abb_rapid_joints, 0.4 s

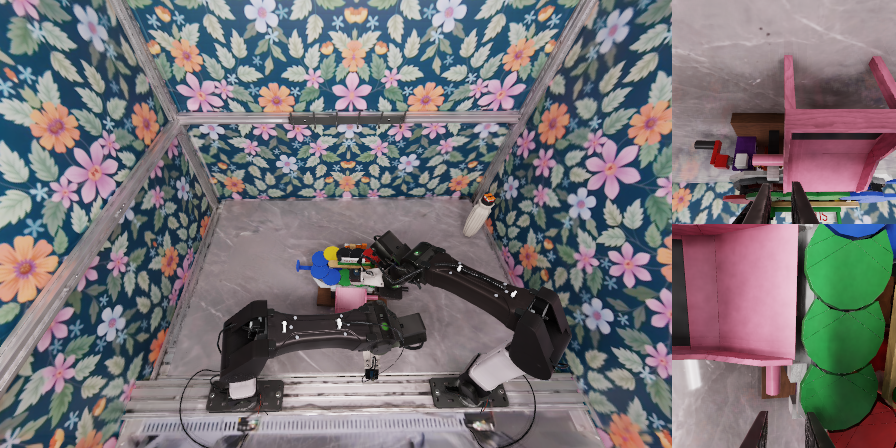R joints 41 89 71 -53 -4 -44, 252 -69 131, 18 26 -95, 98 -9 16, 23. L joints -79 103 82 -61 -30 106, 150 -33 127, 50 -2 -86, 6 100 1, 14. Camera -119 62 883, 64 -1 -77, -1 -100 0
T_ROB_R: MoveAbsJ [41.3,88.7,71.1,-53.2,-4.1,-44.0], vmax, fine, tool0;
T_ROB_R: g_MoveTo 23.2;
T_ROB_L: MoveAbsJ [-79.2,103.2,82.5,-61.5,-29.8,106.0], vmax, fine, tool0;
T_ROB_L: g_MoveTo 14.4;

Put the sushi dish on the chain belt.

T_ROB_R: MoveAbsJ [32.3,80.1,66.3,-51.4,-1.3,-38.7], vmax, fine, tool0;
T_ROB_R: g_MoveTo 22.6;
T_ROB_L: MoveAbsJ [-74.4,88.5,71.4,-63.0,-27.1,93.1], vmax, fine, tool0;
T_ROB_L: g_MoveTo 14.3;
